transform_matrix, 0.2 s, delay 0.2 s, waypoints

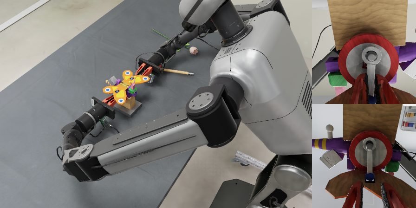R 432 -99 111, 6 100 0, -99 6 -9, 18. L 442 56 113, -8 -99 -6, 99 -9 9, 7. Camera -115 694 983, 34 -58 -74, -86 -50 0
right matrix: 0.087 -0.995 0.058 0.432 -0.005 0.058 0.998 -0.099 -0.996 -0.087 0.001 0.111; gripper: 0.018
left matrix: 0.092 0.992 -0.081 0.442 0.054 -0.086 -0.995 0.056 -0.994 0.087 -0.062 0.113; gripper: 0.007

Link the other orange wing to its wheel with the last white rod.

right matrix: 0.090 -0.994 0.064 0.432 -0.019 0.062 0.998 -0.098 -0.996 -0.091 -0.013 0.111; gripper: 0.019
left matrix: 0.088 0.993 -0.085 0.442 0.022 -0.087 -0.996 0.055 -0.996 0.085 -0.029 0.112; gripper: 0.000
